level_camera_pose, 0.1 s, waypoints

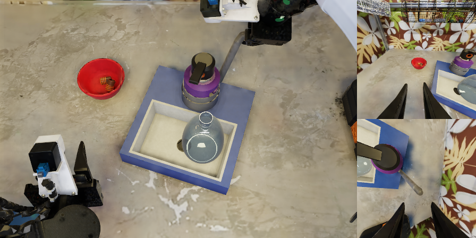R 139 481 451, -14 91 38, 4 -38 92, 49. L -174 525 227, -9 17 98, 100 0 9, 30. Camera 696, 0 88 48, 100 0 0
R535620363486591538504462592049 L456631307491517598600500509030

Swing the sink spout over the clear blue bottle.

R534623364486591538505462592044 L456631307492518598600501508030
